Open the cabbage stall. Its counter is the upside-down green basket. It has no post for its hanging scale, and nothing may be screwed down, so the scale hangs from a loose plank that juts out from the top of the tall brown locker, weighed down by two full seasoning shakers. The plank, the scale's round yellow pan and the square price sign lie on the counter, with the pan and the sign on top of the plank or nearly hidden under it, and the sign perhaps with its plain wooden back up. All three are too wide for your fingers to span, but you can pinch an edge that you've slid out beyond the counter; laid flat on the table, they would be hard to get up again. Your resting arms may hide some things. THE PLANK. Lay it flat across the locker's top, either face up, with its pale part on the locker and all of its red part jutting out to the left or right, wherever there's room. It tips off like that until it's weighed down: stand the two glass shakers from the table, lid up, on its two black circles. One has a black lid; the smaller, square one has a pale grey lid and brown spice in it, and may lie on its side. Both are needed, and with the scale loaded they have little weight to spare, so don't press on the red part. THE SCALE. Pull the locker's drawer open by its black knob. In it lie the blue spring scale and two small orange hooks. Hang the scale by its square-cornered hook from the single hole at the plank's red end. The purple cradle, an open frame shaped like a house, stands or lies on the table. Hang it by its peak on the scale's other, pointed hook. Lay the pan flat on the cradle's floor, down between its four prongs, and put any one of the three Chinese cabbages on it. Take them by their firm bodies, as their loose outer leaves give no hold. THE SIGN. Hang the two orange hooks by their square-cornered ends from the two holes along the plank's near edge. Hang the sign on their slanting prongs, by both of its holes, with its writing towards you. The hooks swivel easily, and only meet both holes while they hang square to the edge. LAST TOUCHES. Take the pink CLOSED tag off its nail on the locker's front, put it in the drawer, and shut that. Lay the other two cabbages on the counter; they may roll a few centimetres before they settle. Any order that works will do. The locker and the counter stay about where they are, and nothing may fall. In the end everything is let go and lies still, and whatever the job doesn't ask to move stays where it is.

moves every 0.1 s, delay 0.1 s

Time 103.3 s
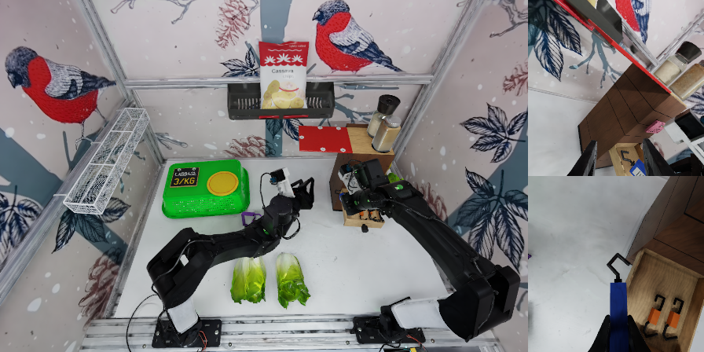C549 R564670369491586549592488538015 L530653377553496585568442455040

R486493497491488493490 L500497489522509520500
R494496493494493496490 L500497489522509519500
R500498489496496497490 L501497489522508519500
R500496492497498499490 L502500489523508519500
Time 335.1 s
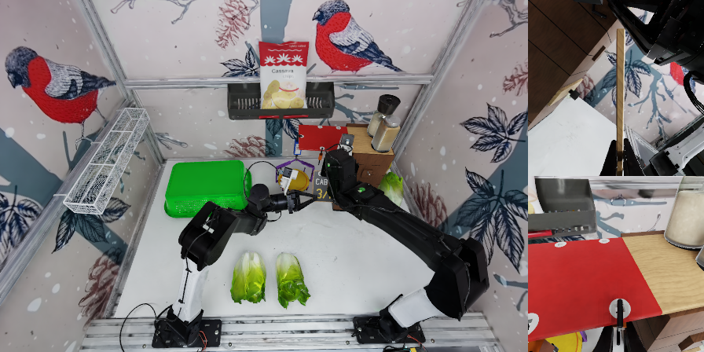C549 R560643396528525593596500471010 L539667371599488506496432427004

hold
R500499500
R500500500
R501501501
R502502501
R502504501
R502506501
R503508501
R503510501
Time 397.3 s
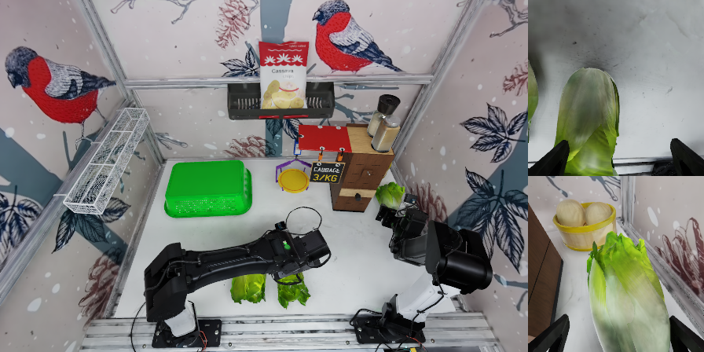C549 R624705384527538588595506469092 L521691323515592536594476522091

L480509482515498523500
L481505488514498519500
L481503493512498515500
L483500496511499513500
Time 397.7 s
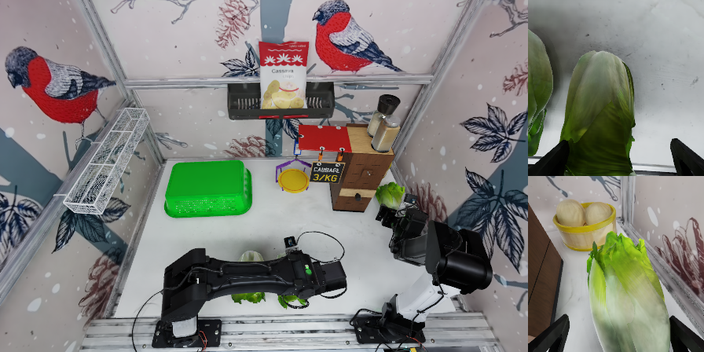C549 R624705384527538588595506469092 L521696316502589545598489518091

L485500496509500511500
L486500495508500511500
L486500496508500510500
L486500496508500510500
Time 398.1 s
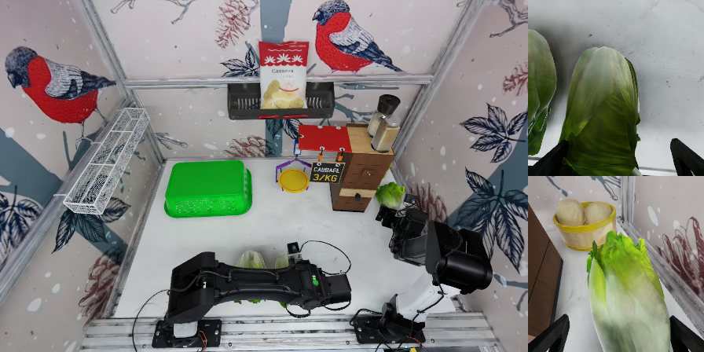C549 R624705383527539588595506469092 L522698313499587549599493515091

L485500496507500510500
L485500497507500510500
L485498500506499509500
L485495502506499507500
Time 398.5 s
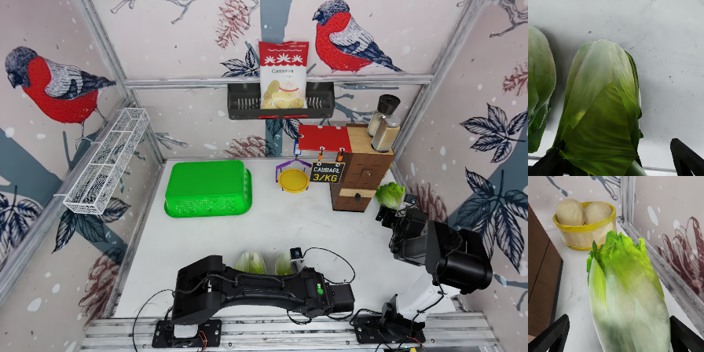C549 R624705383527539588595506469092 L522699312497586551599496513091

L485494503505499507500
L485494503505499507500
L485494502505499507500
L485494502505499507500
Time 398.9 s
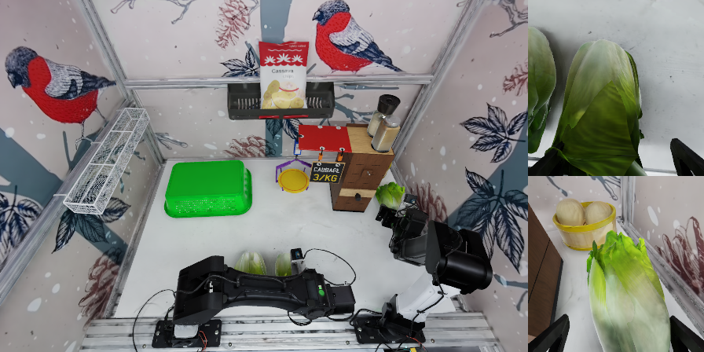C549 R624705383527539588595506469092 L522699312496585552599496514091

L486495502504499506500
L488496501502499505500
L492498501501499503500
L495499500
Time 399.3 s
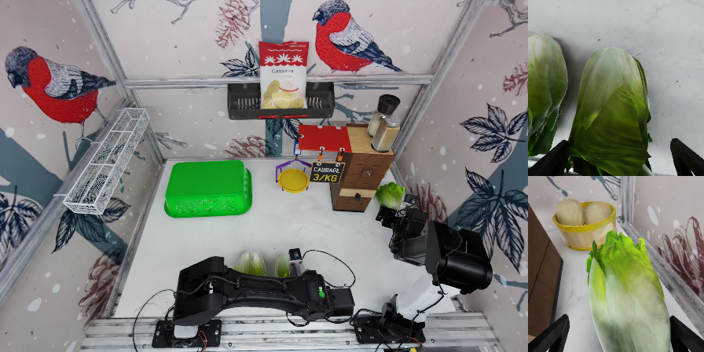C549 R624705383527539588595506469092 L519698312492583555599500515091

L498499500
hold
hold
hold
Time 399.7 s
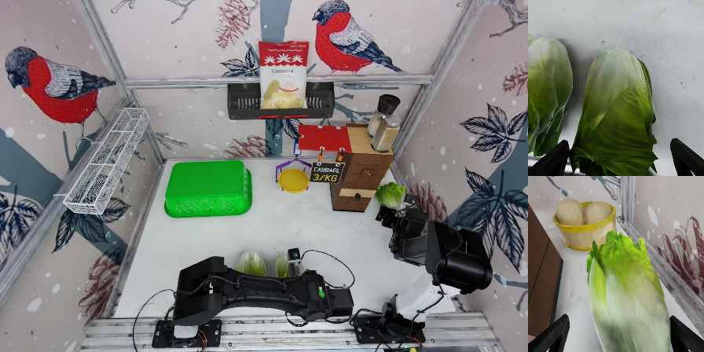C549 R624705383527539588595506469092 L518698312491583555599501515091

R500501502501493500500 L504509507500501498500
R499502504501486499500 L508518515500502496500
R498502504501487499500 L508518514500502496500
R498500506502488499500 L504521517
R499499506503489499500 L503522516
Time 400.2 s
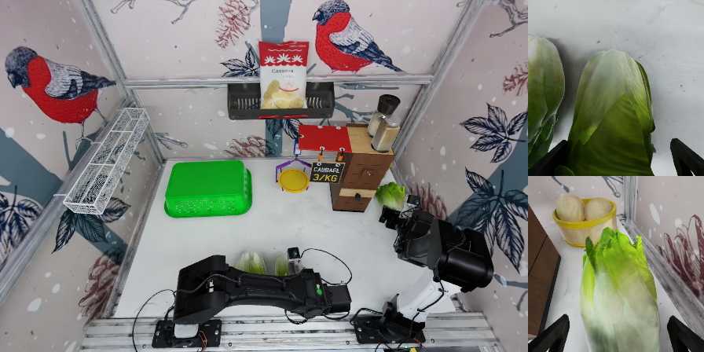C549 R626706383520540590597506476092 L520702316494583555599498514091

R502499506503491499500 L501522514
R503501503503495499500 L499521512500501501500
R499501503503496499500 L500519510
R498502503503498499500 L498519509
